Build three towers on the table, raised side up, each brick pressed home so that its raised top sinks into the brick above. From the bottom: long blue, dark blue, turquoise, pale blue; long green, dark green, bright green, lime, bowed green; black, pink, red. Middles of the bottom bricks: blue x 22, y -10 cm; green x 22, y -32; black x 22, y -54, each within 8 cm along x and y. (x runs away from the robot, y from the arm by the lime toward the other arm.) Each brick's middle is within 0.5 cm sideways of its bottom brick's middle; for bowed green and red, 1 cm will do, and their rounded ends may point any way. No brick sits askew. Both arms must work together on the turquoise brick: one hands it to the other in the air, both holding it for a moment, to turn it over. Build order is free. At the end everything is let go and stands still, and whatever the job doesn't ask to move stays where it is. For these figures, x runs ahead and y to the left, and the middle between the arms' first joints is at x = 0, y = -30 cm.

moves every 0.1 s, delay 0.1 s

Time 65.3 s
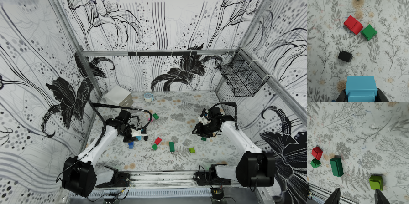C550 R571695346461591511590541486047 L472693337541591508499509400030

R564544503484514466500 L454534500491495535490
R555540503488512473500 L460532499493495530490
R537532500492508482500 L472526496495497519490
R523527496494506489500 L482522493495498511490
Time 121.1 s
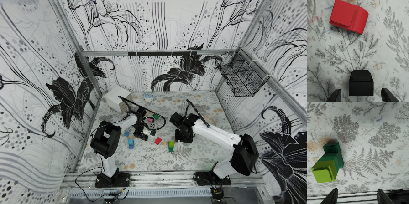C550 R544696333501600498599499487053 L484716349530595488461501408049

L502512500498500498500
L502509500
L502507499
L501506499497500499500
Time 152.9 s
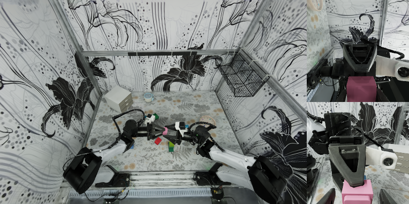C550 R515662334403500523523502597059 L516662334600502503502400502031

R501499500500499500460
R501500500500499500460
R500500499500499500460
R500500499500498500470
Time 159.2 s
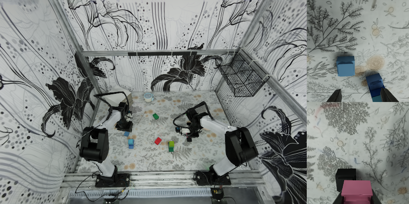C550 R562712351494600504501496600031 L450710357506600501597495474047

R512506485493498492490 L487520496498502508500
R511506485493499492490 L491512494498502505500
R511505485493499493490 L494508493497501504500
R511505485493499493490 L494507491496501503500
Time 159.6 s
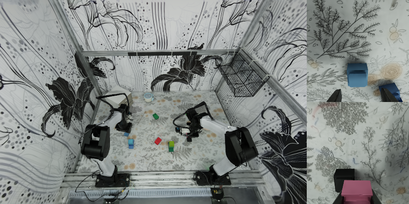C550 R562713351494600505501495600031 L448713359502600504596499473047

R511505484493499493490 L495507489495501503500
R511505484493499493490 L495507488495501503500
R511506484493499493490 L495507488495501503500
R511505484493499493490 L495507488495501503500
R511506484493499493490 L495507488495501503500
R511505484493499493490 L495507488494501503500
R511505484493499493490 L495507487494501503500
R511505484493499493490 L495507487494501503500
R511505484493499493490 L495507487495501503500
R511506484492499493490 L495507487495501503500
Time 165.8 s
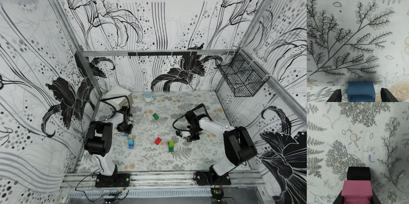C550 R565716345501600498499502600031 L448722360501600503596500473047

R499504503 L496504490496499502500
R499504503 L497504490496499501500
R499506502 L497503491496499501500
R499507501500501500490 L497503492497499501500
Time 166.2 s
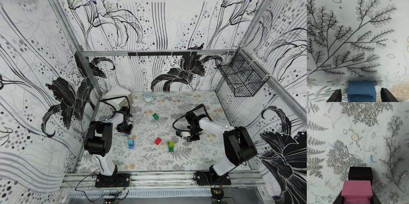C550 R565716345501600498500502600031 L447722359500600502596500473047

R500509499499501500490 L498503492497499501500
R501511497498501499490 L498503492497499501500
R501511497 L498503492497500501500
R501511497 L498503493497500501500
R501511497 L498503493497500501500
R501511497 L498502493497500501500
R501511497 L498502493497500501500
R501511497 L498502493497500501500
R501511497 L498502493497500501500
R501511497 L498502493497500501500
R501511497 L498502493
R501511497 L498502494
R501511497 L499502496
R501511497 L499501498
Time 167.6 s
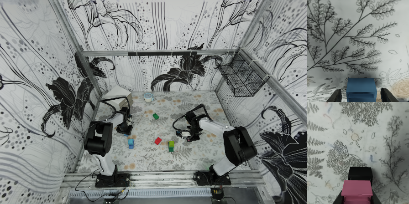C550 R565716345501600498500502600031 L447723358500600501596500473047

R501511498
R501511497
R501511497
R501511497
R501511497
R500504501499501500490 L500501499499500500460
R498498504501501501490 L500501499500500500460
R498492504 L500500499500500500471
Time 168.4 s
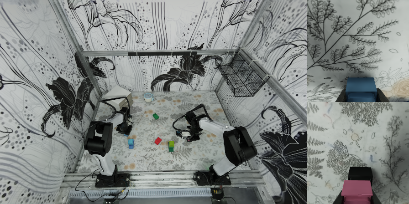C550 R565716345501600498500502600031 L447723358500600500596501473030

R498486505 L500500500500500500471
R498489506 L500500500500500500470
R497493508 L500500500
R497499508 L500491500
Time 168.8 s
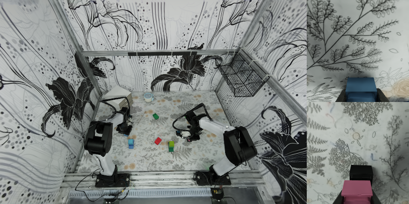C550 R565715345502600497500503600031 L447723358499600500596501473030

R497504507 L500481500
R497505507 L500460499500498500490
R497507507 L501440501502496500490
R498508505 L508423493504489500490
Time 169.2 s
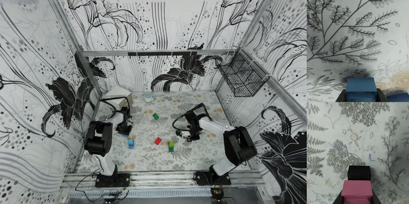C550 R565715346501600498500502600031 L447717357499600497597500474030

R498507505 L514416479504484500490
R498506504 L522439455501480500490
R499507502500501500490 L528464440499479500490
R500509500499501500490 L522497446498481500490
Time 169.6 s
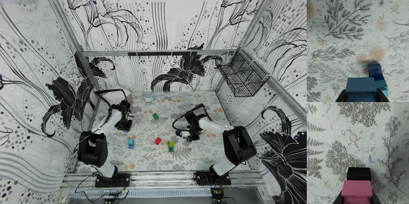C550 R565716346501600498500502600031 L454697349500600503599501487030

R500511499498501499490 L514519460498482500490
R500511499 L506524482500486500490
R500511499 L504520498503490499490
R500511499 L505507509507495498490
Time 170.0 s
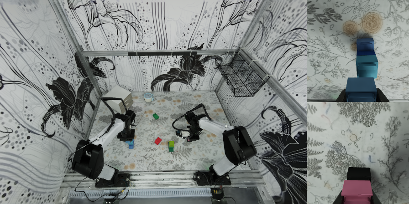C550 R565716346502600498500502600031 L456704336497600495600503500030

R500511499 L506500511507497497490
R500511499 L505497509505499498490
R500511499 L504496507504499498490
R500511499 L503496505504499499490
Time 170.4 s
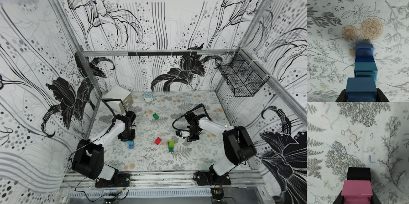C550 R565716346502600498500502600031 L457705338498600497600502502030

R500511499 L503496505504499499490
R500511499 L503497505504500499490
R500511499 L503496505503500499490
R500511499 L503496504503500499490
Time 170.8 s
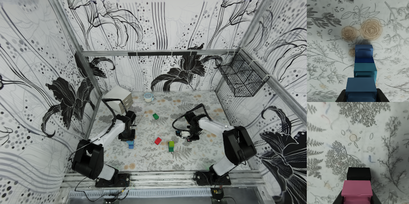C550 R565716346502600498500502600031 L457705338498600498600502502030

R500511499 L502496504503500499490
R500511499 L502496504503500499490
R500511499 L502496504503500499490
R500511499 L502496504503500499490
R500511499 L502496504503500499490
R500511499 L502496504503500499490
R500511499 L502497504503500499490
R500511499 L502497503
R500511499 L502497502
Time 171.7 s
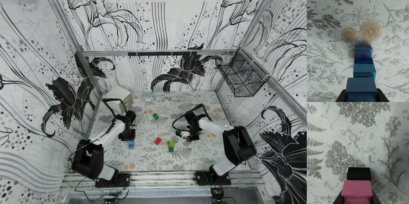C550 R565716346502600498500502600031 L457705339499600499600501502030

R500511499 L501498501
R500511499 L501498501
R500511499 L500498501
R500511499 L500498501
R500511499 L500498501
R500511499 L500498501
R500511499 L500498501
R498509504501501502490 L501499499
R496508509504501503490 L502500498
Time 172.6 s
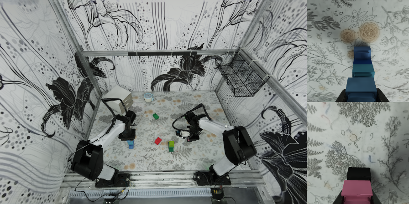C550 R565716346502600498500502600031 L457705339499600500600501502030

R494509512504500503490 L503503497
R492509515503500503490 L502506496
R492509515503500503490 L501508496
R492509516503500503490 L500508497
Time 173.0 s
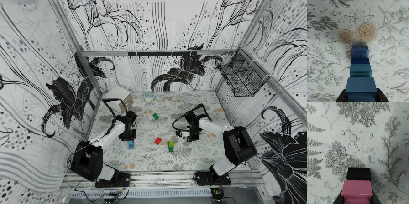C550 R565716346502600498500502600031 L458705338499600501600501502030

R490511501498499504490 L500507498
R488512487492499505490 L499507499
R488512486492499504490 L499507499
R490512485493499504490 L499507499
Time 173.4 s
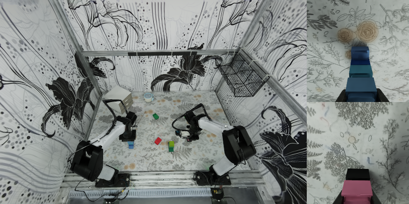C550 R564717346501600498500502600031 L458706338499600502600501502030

R505511494496501499490 L499507497
R520509506500504493490 L498508496497500501490
R521509506500504493490 L498509494496500501490
R519509505500503494490 L497509493496500502490
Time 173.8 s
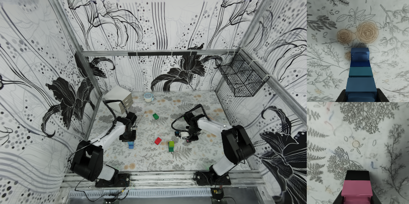C550 R564717345501600497500503600031 L458707338500600502600500502030

R510511497497501497490 L497509493496500502490
R503514490495500499490 L498509494496500502490
R504517488494500498490 L498508494496500502490
R506520485493500498490 L498508494496500502490
R507520486493501497490 L498508494496500501490
R507520486493501497490 L498508494496500501490
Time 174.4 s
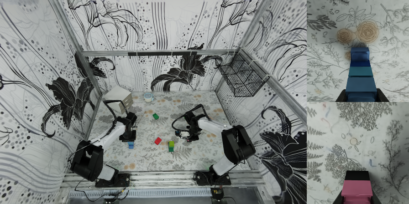C550 R564717345501600498500502600031 L458707338499600501600501502030

R507519486492501497490 L497508494496500501490
R507520486492501497490 L498508494496500501490
R507519487492501497490 L498508494496500501490
R507519486492501497490 L498508494496500501490
R507519487492501497490 L498508494496500501490
R507519487492501497490 L498508494496500501490
R507519486492501497490 L498508494496500501490
R507520485492501498490 L501507506501500501490
R506521484491501498490 L505507518505501500490
R506522484491501498490 L503507517504500500490
R505522483491500498490 L502506518504500500490
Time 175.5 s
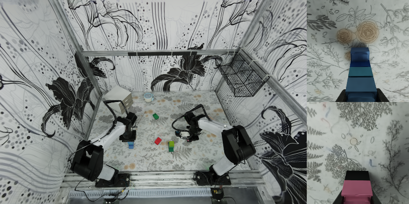C550 R564717345501600498500502600031 L459708339499600501600501502030

R505522483491501498490 L501503514504500500490
R505522483491501498490 L502503514504500500490
R505522484491501498490 L493505500499500504490
R505522484491501498490 L483507485494499507490
R505522484491501498490 L483507486494500507490
R505522484491501498490 L483507487494500507490
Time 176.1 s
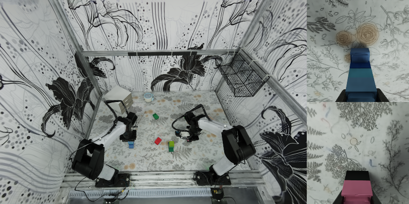C550 R564717345501600498500502600031 L458708339499600501600501502030

R505522484491501498490 L502507494496502500490
R505522483491500498490 L520506501498504493490
R505522483491501498490 L520506500498503493490
R505522484491501498490 L517507500497502494490
R505521484491501498490 L505510494495501498490
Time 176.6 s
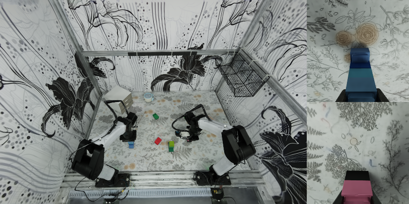C550 R564717345501600498500502600031 L459708339499600502600501501030

R505522484491501498490 L494512489493500502490
R505522483491501498490 L493515486492500503490
R505522483491501498490 L493518484491500503490
R505522484491501498490 L495518485491500503490
R505521484491501498490 L495518485491500502490
R505522484491500498490 L495517485492500502490
R505522483491501498490 L495517485492500502490
R505522483491501498490 L495517485492500503490
R505522484491501498490 L494517485491500503490
R505521484491501498490 L494517485491500503490
R505522484491501498490 L494517485491500502490
R502511491495501500524 L501506499498500500525
R500500499499501501524 L506495512505500497525
R500491499499500501521 L503489506503500499522
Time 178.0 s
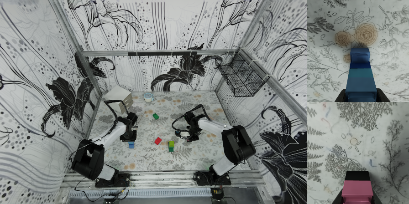C550 R564718345501600497500503600042 L459709339499600502600501501043

R499478502500500500500 L499482499500500500500
R497459504501504501500 L500471498
R494441506503508501500 L500463499
R483446504502520501500 L501464500
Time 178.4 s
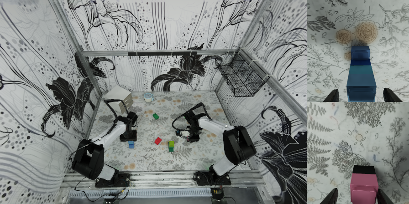C550 R564710346501600497502503600053 L459704339499600501600501501054

R473460498500530500500 L500470499
R467481494497538499500 L499481497
R465492494497544499500 L499487497
R465498499498548500500 L500490499
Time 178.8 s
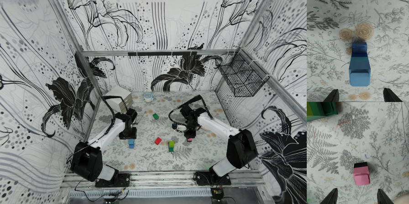C550 R555700345501600498524502597053 L459699339499600501600501501054

R465498502500551500500 L500490501
R464497505501552501500 L501490502
R463496506502553501500 L501490503
R463497507502553501500 L501490503
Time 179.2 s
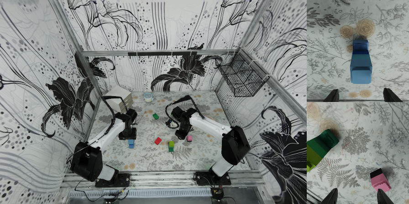C550 R543701344502600497568501573053 L459699338498600499600502501054

R463498506501554501500 L502490503
R463498506501554501500 L502490503
R463499506502555501500 L502490503
R462499506502555501500 L501490503
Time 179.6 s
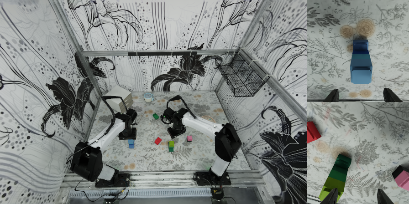C550 R532701344502600497594499534053 L459699338498600499600502501054

R461500506502555501500 L501490503
R460503506502555501500 L502491503
R459505505501555501500 L501493502
R459510505501552501500 L501494503
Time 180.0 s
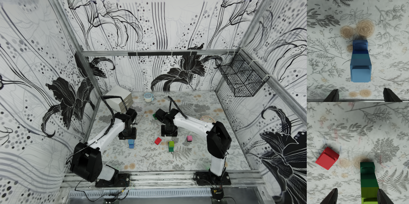C550 R520702344501600498599498485053 L459698338498600500600502501054

R460514505501550501500 L501494503
R468521505501544501500 L501494503
R474526505502539501500 L501494503
R482525507502527502500 L501494503
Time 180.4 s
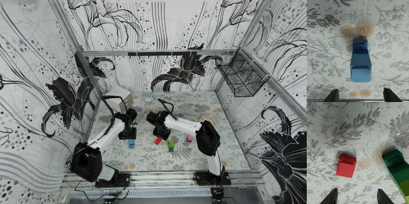C550 R512708343503600497586496449053 L459698338498600500600502501054

R486523509503518503500 L501495502
R491515508503510503500 L500496501
R494511507502506502500 L500498500
R494507506502503501500
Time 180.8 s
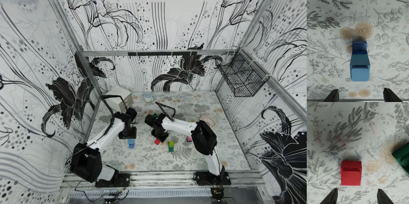C550 R510713344501600498576498435053 L459697339499600501600501502054

R495506506
R496506505
R496505505
R496505505
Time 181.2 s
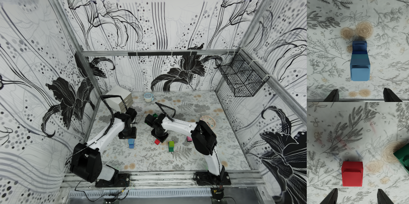C550 R509713344501600498575498434053 L459697339499600501600501501054

R496505505
R496505505
R496505505
R496505505
R496505505
R496504505
R497501504
R498499504
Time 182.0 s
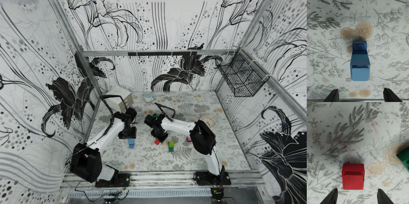C550 R509715344501600498575497434053 L459697339499600502600501501054

R498498503
R498497503
R499498503
R499498503
R499498503
R499498503
R499498503
R499498503
R499498503
R499498502
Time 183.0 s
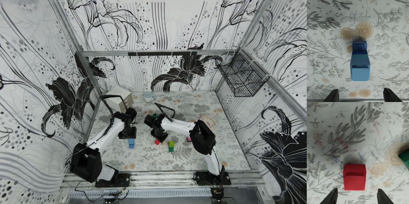C550 R509715345501600499575498434053 L459697339499600502600501501054

R499498502
hold
hold
R500502501500500500494
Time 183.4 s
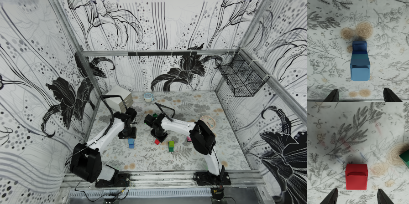C550 R508714345501600499575499434053 L459697339499600502600501501054

R500505502500500500494
R500510502
R500515502
R502518501
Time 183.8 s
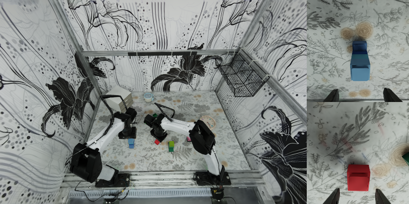C550 R507716346500600500575500434048 L459697339499600502600501501054

R504520499
R505519498
R505517498
R504513499
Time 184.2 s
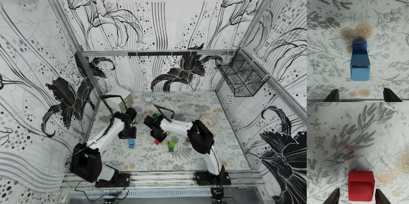C550 R507720346499600500575500434048 L459697339499600502600501501054

R505511498
R505509498
R506508497
R507507497
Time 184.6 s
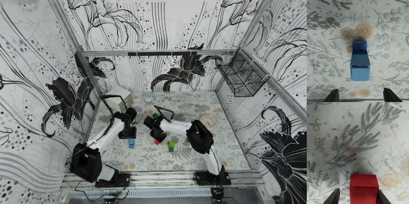C550 R507721347499600501575501434048 L459697339499600502600501501054

R507507497
R507507497
R507507497
R507507497
R507507497
R506506497
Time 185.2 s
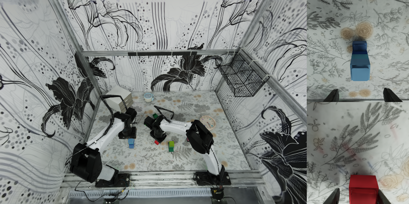C550 R507722346500600500575500434048 L459697339499600502600501501054

R504504498
R502501499
hold
hold
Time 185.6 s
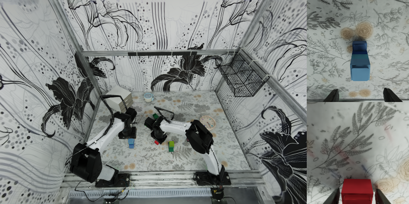C550 R508723345501600499575499434048 L459697339499600502600501501054

hold
R500499501500500500460
R500499501500500500460
R500499500500500500470
R500499500500500500469
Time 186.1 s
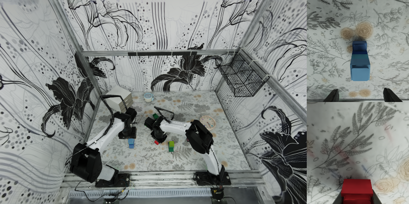C550 R508723345501600499575499434031 L459697339499600502600501501054

R500499500500500500469
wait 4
R500490500
R500481501
R504472514500496500490
R507463527500492501490
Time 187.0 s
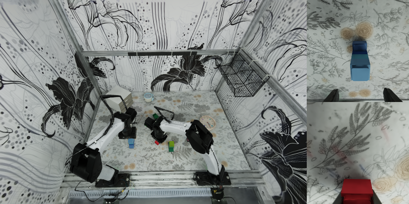C550 R509722345502600498575498434031 L459697339499600502600501501054

R533465530501484502490
R561473524500478500490
R581478508499470498490
R580472502501465501490
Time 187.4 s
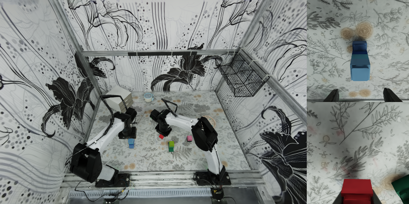C550 R524715354503600497583496445031 L459697339499600502600501501054

R574470497502461503490
R572472494503459503490
R566478488503462503490
R562482483502465502490
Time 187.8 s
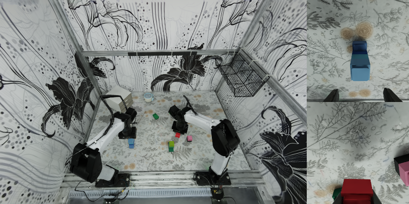C550 R550708352502600497596498473031 L459697339499600502600501501054

R548492481502472502490
R537499481502477502490
R519508487502484502490
R507511497503489502490
